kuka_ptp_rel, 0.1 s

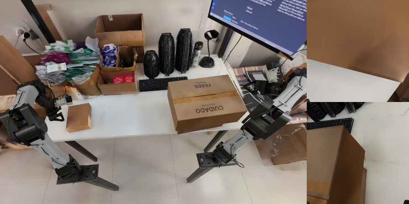R joints -57 96 100 -92 -51 -58, 269 -557 283, 67 40 -63, 18 -91 -38, 92. L joints 22 110 92 -75 6 87, 326 494 108, -2 -12 -99, -90 -42 8, 92. Camera -179 -32 907, 55 -3 -83, -10 -99 -3

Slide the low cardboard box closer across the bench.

L: PTP_REL {A1 0.72, A2 0.34, A3 -1.04, A4 1.93, A5 -0.96, A6 2.27}
